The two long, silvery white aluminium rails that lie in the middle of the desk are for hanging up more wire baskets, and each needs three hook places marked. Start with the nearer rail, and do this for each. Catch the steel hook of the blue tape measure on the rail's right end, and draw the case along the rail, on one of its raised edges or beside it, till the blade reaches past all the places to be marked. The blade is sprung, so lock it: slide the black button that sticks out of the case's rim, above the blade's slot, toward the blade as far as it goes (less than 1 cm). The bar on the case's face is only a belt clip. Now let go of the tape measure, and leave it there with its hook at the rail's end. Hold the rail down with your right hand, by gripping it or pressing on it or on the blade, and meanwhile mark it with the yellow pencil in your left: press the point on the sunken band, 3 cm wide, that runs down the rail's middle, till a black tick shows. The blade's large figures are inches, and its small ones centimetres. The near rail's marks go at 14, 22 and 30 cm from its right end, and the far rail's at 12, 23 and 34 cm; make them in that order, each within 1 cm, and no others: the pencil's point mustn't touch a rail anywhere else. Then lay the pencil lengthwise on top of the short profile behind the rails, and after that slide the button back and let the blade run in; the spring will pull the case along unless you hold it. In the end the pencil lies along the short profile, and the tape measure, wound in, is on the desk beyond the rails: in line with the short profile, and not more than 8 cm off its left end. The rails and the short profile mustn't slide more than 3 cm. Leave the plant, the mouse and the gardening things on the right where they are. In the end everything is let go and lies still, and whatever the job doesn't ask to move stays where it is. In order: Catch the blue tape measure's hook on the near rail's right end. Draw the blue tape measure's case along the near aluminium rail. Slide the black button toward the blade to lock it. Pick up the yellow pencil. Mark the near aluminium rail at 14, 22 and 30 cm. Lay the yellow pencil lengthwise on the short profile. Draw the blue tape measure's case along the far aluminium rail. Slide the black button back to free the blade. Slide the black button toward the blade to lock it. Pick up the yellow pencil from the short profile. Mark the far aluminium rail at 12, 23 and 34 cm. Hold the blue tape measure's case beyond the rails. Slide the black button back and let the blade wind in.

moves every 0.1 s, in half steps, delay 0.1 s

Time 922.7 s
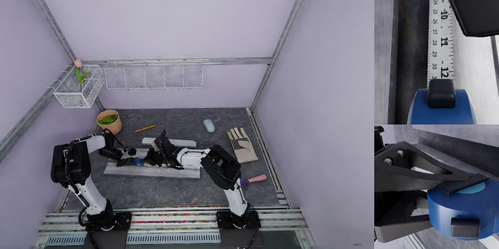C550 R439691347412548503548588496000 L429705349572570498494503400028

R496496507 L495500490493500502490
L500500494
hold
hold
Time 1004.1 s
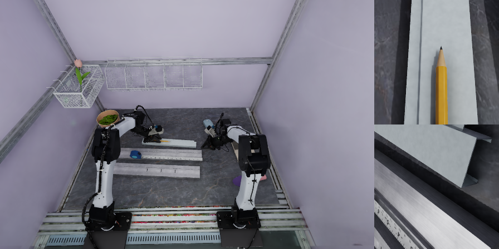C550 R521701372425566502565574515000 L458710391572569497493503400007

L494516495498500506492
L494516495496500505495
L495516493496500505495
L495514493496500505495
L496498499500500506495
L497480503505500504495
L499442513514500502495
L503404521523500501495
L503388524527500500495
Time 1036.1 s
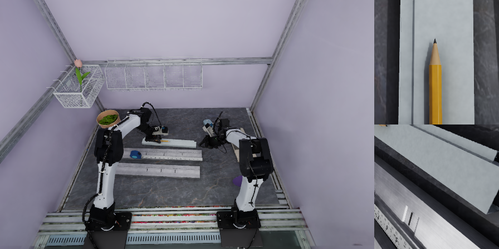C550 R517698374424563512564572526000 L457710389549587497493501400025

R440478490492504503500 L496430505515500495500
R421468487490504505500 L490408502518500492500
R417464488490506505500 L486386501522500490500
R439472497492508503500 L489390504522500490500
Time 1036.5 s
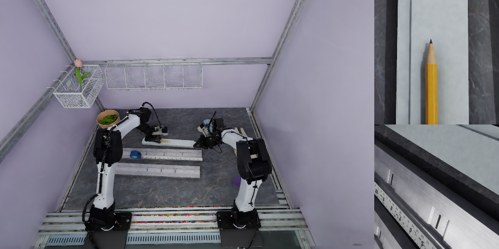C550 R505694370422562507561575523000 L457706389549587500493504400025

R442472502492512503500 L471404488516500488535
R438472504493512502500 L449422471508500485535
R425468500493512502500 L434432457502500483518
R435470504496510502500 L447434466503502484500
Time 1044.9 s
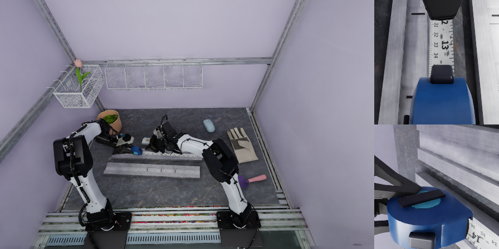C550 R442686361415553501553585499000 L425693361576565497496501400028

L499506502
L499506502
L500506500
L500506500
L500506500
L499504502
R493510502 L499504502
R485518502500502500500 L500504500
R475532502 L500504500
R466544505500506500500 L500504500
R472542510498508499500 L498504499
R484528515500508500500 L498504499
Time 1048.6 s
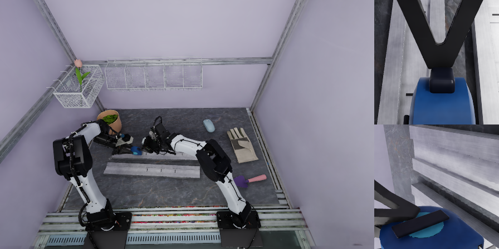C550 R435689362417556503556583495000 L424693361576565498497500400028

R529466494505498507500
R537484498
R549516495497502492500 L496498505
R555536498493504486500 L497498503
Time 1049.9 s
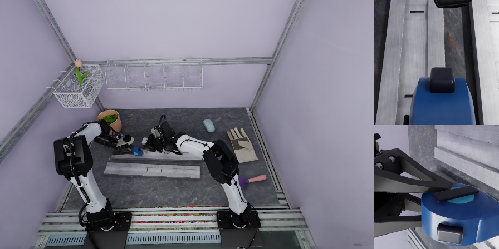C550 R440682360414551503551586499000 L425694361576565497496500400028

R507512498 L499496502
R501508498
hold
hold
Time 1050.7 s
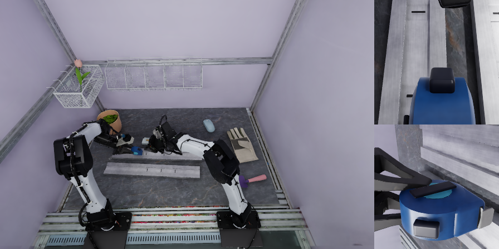C550 R443685359416555503554584497000 L425694362576565497496501400028

R576482498 L488486532500482497490
R585480498 L483482544503474497490
R555484495502496504500 L485484538504478495490
R555488489502494504500 L483486544502474494490
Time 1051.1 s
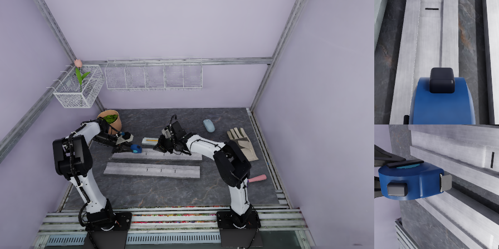C550 R457682361416554506554584496000 L423693365575566502504500400028

R562494488500494503500 L482480554504470493490
R577496482497492503500 L478476564507464492490
R562492490497494503500 L482480556507470492490
R560490489497494503540 L481480558508470494490
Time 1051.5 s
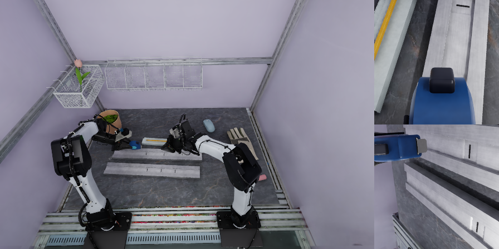C550 R467681360416554506554584497000 L421692370575565510515498401028

R566494483497492503540 L480480562509468492490
R578498478496492502539 L476480570509464492490
R563498483496492502517 L478478558511470494490
R559496485496492502508 L473484570511464494490
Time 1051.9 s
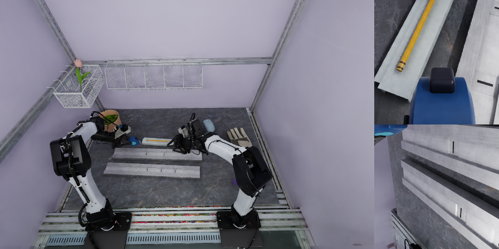C550 R480679360416554507553584497056 L417692378573565522531498405028

R558498479496492502500 L468488581512456492490
R544502477493492502500 L464496589512452492490
R527502481495492503500 L463506587512452492490
R503502484495492503500 L472526566512464495490
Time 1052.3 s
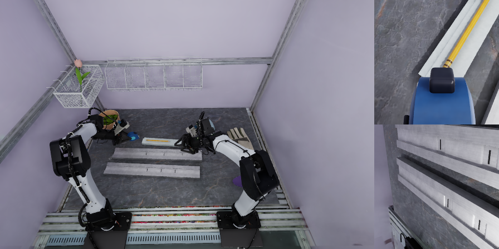C550 R488678359416554507554584498056 L415693386569563534547496412028

R496506483495492503500 L480548544510474498490
R495504488495494503500 L486572525510484501490
R495504488495494503500 L488586516509490502490
R495504490496496502500 L490574518512494505490
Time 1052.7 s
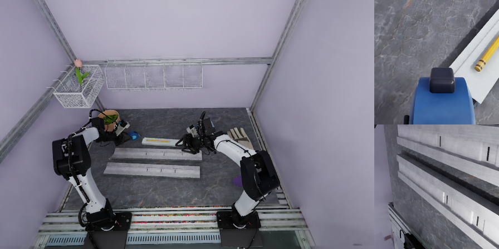C550 R488677358415553505553585499056 L414703389567562541556494418028

R497506495 L488554519513494506490
R498506496 L489524522516496506490
R497506497 L489506522516496506490
R498506499 L490504518512496505490
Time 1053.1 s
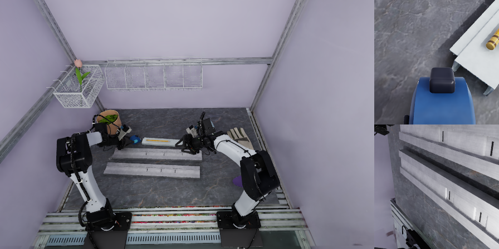C550 R488677357415552504552585498056 L413709389567561543557495418028

R500506500 L491506513509498505490
R500506500 L494508510507498504490
R500506503 L494508510507498504490
R500504503 L494506510507498504533
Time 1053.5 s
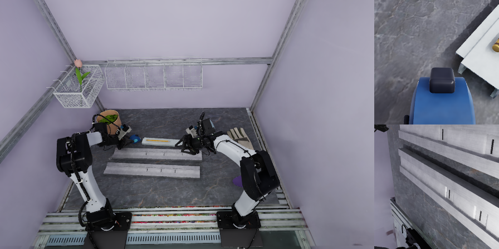C550 R488678357415553503552585498056 L413709390566561544557497418028

R500504503 L493504508506498502533
L496504505503498503527
L497506500
L497506497
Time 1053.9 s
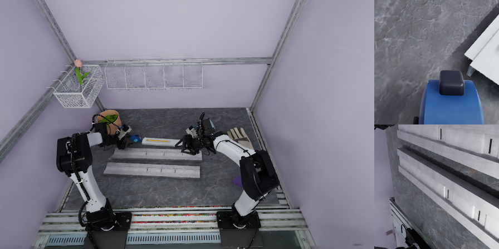C550 R488678357415553503553585498056 L413709391565560547558500418060

L497504497
L494490495
L491478492
L483450485
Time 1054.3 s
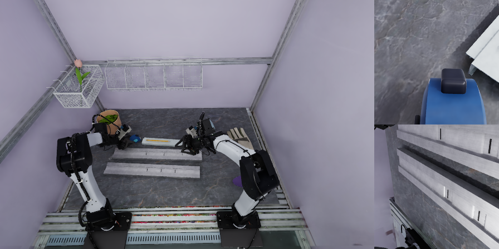C550 R488678357415553503553585498056 L412709391565560546558500419060

L479420484
L481408488
L483390493510504504500
L488394489509504502500
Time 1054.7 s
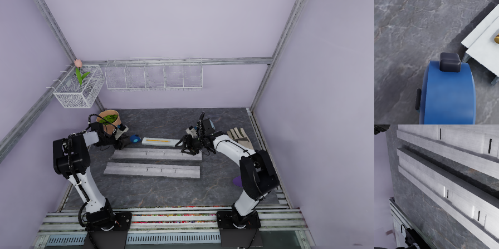C550 R488678357415553503553585498056 L409704389564562545560496420060

L491406486507504501500
L493420486506504500500
L498428485506504500500
L503432484508506499500
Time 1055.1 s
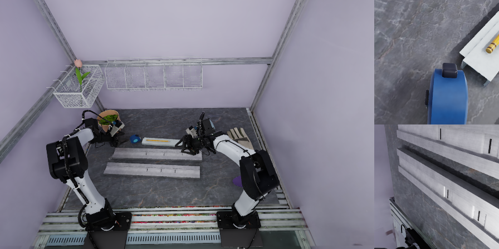C550 R488678357415553503553585498056 L407696387564563545560496420060

L505432486508506499500
L504432490511504499500
L502434491511504499500
L502438494511504499500
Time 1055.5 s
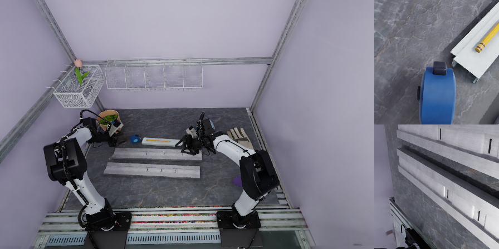C550 R488678357415553503553585498056 L406693385564563545560496420060

L504440493511504499500
L505440491511504499500
L505440494513504501500
L505444497513506501500
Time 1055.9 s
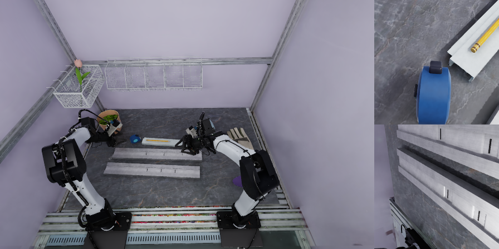C550 R488678357415553503553585498056 L406691384563563545560496420060

L505450497511506499500
L506454500510504498500
L504454501511504499500
L503454503511504499500
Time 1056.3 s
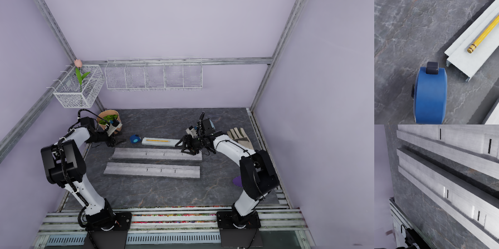C550 R488678357415553503553585498056 L406690383564563544560496420060

L503458503511504499500
L504468501508502499500
L504486498
hold
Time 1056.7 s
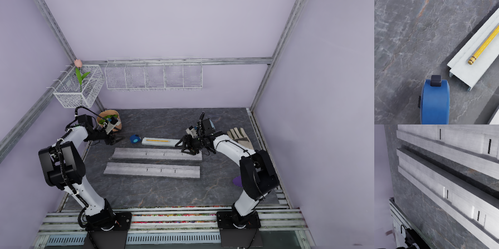C550 R488678357415553503553585498056 L407684384564561547559500419060

L501506498
L500508500
L500508500
L500506500
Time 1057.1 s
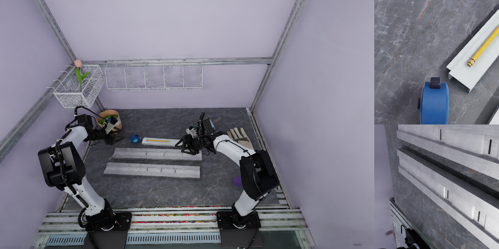C550 R488678357415553503553585498056 L407683384564560547559501419060

L500506500
L500506500
L500506500
L500506500
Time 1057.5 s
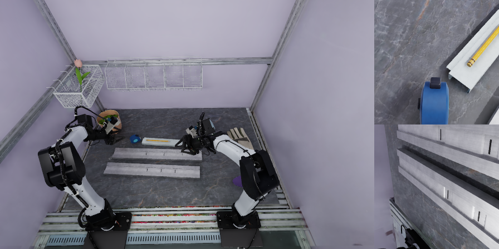C550 R488678357415553503553585498056 L407683384564560547559501419060

L500506500
L500506500
L500506500
L500506500
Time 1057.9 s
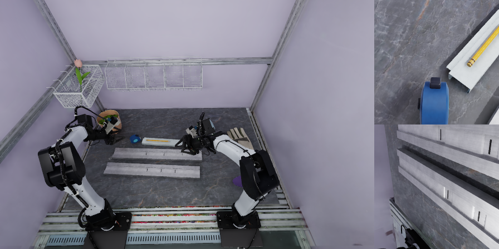C550 R488678357415553503553585498056 L407683384564560547559501419060

L500506500
L500506500
L500506500
L500506500
L500506500
L500506500
L500506500
done
